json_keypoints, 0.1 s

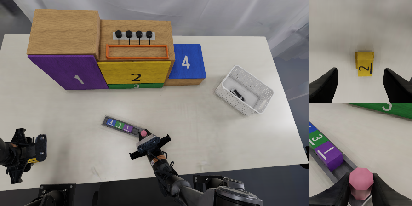R 222 -25 40, 76 32 -57, 39 -92 1, 24. L 161 383 75, -3 15 -99, -99 -12 1, 55. Camera 150 -6 707, 29 -10 -95, -5 -99 9
{"right": {"points": [130.7, -63.8, 107.9, 212.9, -5.2, 39.4, 230.2, -45.4, 39.7]}, "left": {"points": [164.8, 365.1, 193.9, 123.8, 378.6, 75.8, 198.6, 387.4, 74.9]}}

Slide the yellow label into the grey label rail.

{"right": {"points": [130.3, -63.5, 107.3, 216.2, -16.3, 37.4, 224.2, -34.6, 37.6]}, "left": {"points": [157.0, 378.5, 193.3, 115.6, 394.5, 75.6, 190.6, 404.8, 74.9]}}
